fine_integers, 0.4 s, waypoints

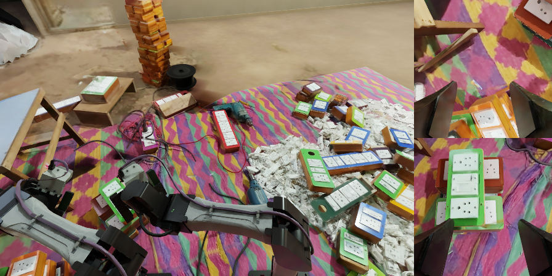R 211 231 220, 66 63 -41, 69 -73 -2, 86. L 163 484 240, 63 23 -74, -19 -88 -44, 69. Camera -112 1 816, 70 0 -72, -2 -100 -2
21098,23101,21950,-21794,-8543,-13913,8563,16276,48376,23957,-25947,4627,-8685,6942

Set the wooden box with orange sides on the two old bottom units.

18504,18347,22743,-21657,-8634,-13823,8698,16274,48365,23967,-25944,4644,-8683,6998
